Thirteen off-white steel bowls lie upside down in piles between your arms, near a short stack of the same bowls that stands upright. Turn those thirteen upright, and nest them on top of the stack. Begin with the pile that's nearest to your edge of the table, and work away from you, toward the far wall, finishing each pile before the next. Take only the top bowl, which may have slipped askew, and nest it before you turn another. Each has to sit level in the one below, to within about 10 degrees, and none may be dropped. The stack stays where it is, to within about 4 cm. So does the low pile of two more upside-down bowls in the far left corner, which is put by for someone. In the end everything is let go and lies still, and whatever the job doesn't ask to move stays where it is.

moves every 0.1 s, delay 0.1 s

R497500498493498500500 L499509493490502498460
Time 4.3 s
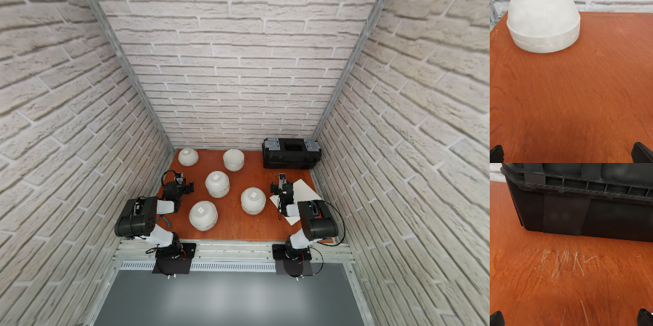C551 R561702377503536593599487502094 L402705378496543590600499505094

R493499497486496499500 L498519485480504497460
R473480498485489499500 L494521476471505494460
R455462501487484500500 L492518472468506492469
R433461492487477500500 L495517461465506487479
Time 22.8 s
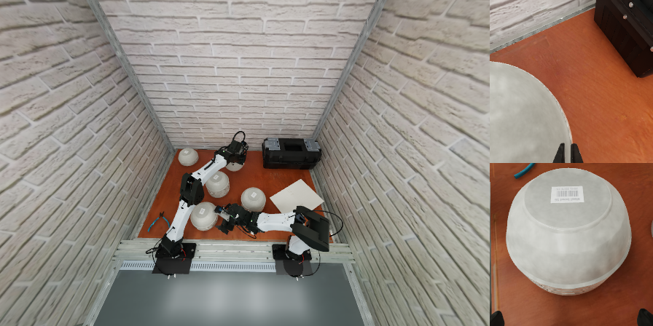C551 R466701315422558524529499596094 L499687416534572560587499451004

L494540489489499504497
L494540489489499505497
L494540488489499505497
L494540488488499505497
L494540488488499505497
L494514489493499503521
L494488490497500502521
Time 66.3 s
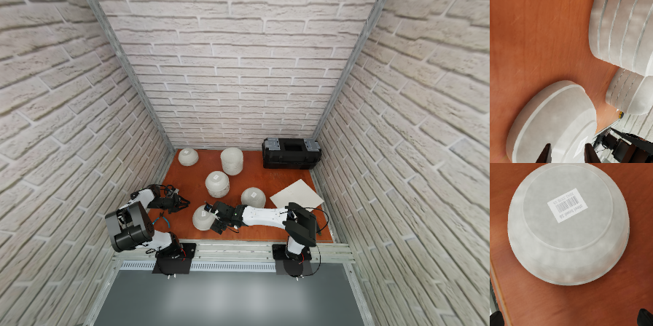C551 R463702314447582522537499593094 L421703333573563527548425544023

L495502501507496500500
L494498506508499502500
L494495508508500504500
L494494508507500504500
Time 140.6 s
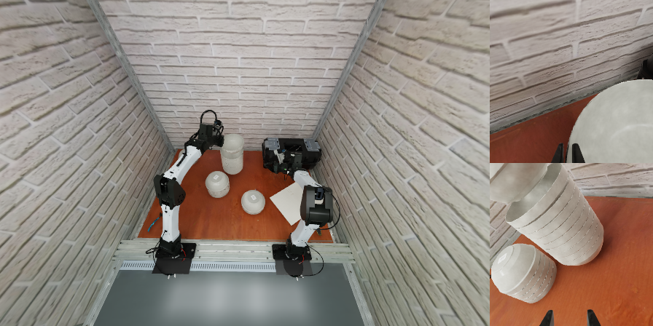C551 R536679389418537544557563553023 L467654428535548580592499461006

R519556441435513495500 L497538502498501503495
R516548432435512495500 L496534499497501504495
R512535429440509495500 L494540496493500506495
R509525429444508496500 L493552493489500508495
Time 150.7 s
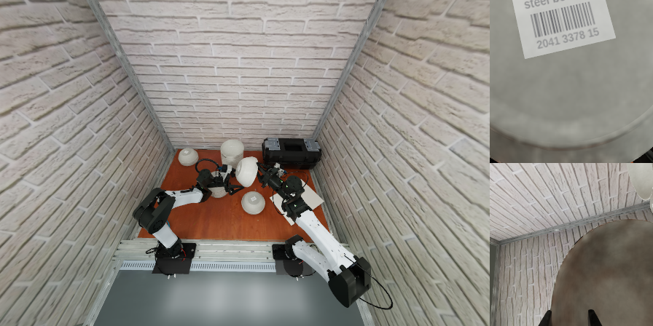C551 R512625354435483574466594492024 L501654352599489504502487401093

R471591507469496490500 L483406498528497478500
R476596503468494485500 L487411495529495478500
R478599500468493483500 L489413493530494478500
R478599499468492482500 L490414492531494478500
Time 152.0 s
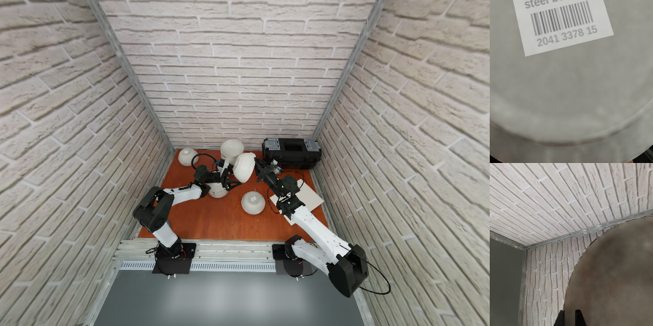C551 R512620357441475576456590496007 L499651354599487500498483402093

R491539503486496492494 L490452500521494487500
R498509498497498496494 L487475500515495491500
R505477492508500501494 L484495501510497495500
R498471481517493491494 L468500509507495498500
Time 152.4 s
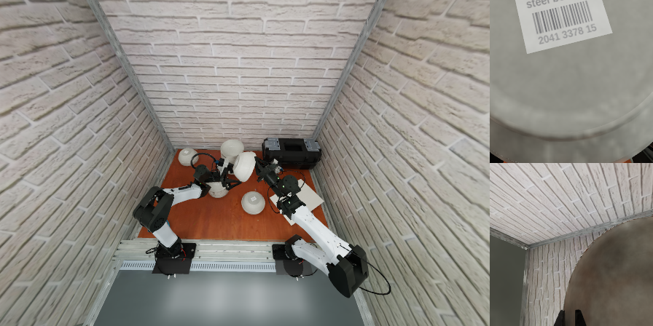C551 R512618356441472576456590498006 L499648354599485499497486401093

R491470473525488480494 L453506517503493501500
R482470465534483470495 L445510544498485506500
R478465460542481467495 L446512562493480510500
R474466461547480467495 L459511565491480514500
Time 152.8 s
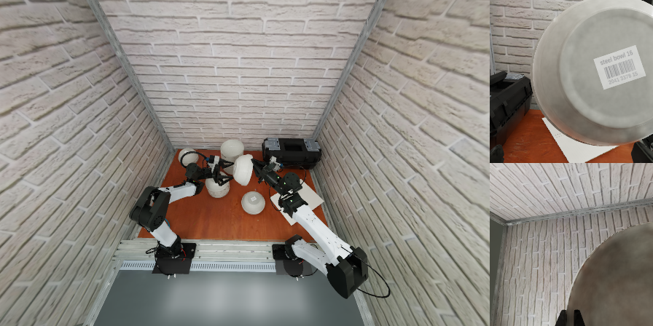C551 R506618351423480560480598507005 L484647366598486511510492401093

R473473465549481468495 L466510564490481516500
R470487470548482468495 L469515555488483518500
R468497475548482468495 L470521549485483519500
R466504478547482468496 L470528538483485521500
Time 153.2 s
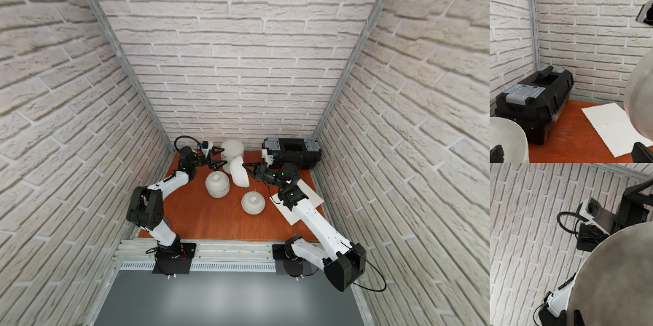C551 R495620344406494534509592539005 L475639384596497528528496404093

R466509481547482469496 L471533530482486522500
R468516483546481470496 L471539519481489524500
R471521487545481470496 L471543510480491525500
R473529489544479469496 L471544496479493526500
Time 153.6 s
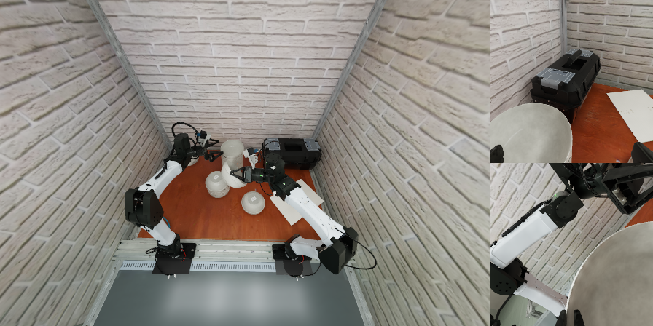C551 R482630339403520513523568570005 L468635393590516540541498409093

R475534491543478468496 L472543484479496527500
R478538494543477468496 L473540470478499528500
R481540498543476468496 L474538461478501529500
R485535502541476470496 L479535451480503528500
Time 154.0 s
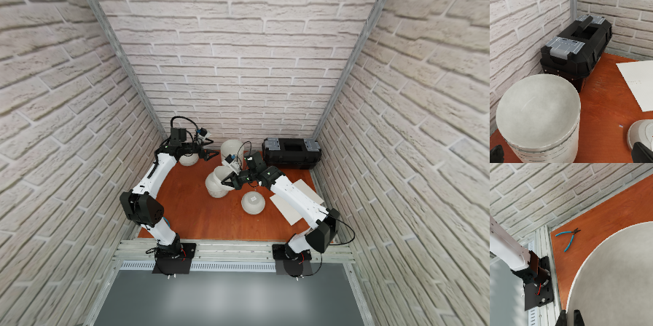C551 R472646335414550497518536592005 L462635388582539542545502411093

R487530505539477472496 L485532445481504527500
R489516507532482481496 L498530449484505519500
R489504507526487488496 L511522454489505512500
R494493509519493495496 L509517466492504507500
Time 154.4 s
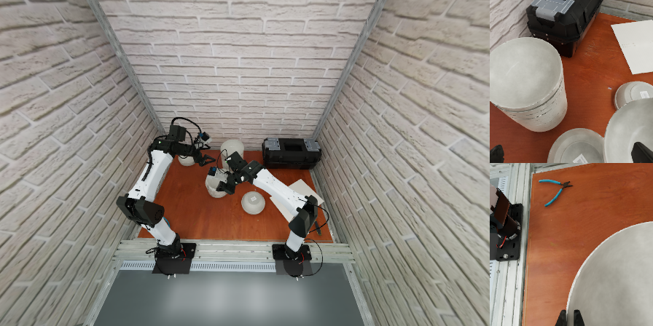C551 R466659333431572493501511599005 L462638377574558535541503409093

R497485510515496500496 L502516478493502504500
R499482511512499503496 L495518488493500503500
R498481511510500504496 L495521492492500503500
R497481511510500505496 L495520492492500502500
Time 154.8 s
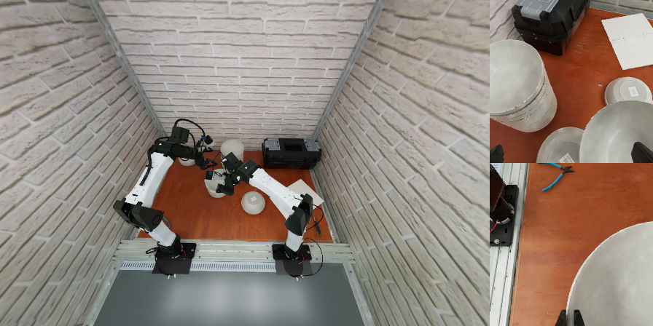C551 R467660333434575494498506600005 L464638373574559534539504408093

R497480511509500505496 L495519492492500502500
R497482510508500505496 L496515492493500502500
R497486508506501504496 L496508495496500501500
R498491505504501503496 L497503497
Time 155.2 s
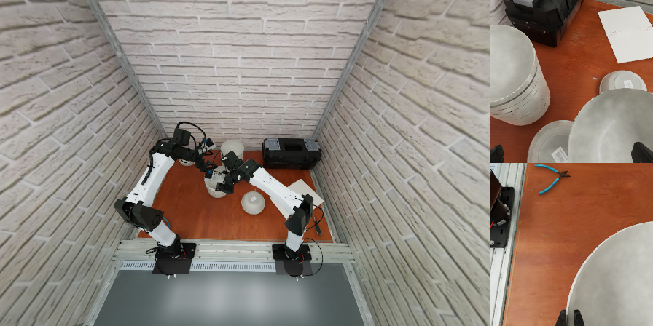C551 R466656335432574498497500600005 L463642371572562530538499408093

R499494503502501502496 L498501499
R500495501
R500495500 L501497500
R501496499 L501497500
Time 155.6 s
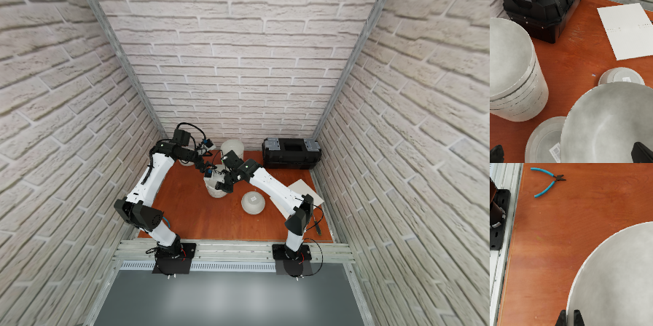C551 R465656336432573499497499600005 L463643371572563529539499408093

R501496499 L501497500
R501496499 L501498500
R501497498 L501498500
R501497499
R501498499
hold
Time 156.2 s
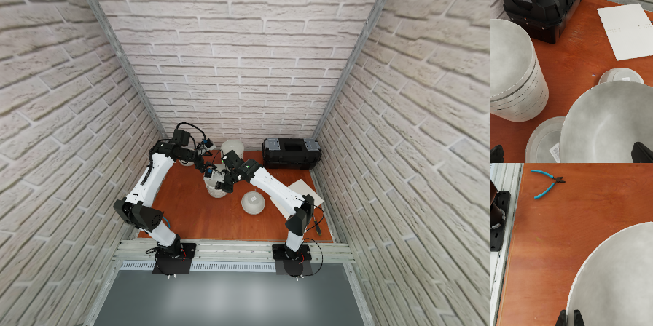C551 R465655336431572500497498600005 L463643371572563529539499408093

hold
hold
hold
L500504506502499504460
L499508510505498509460
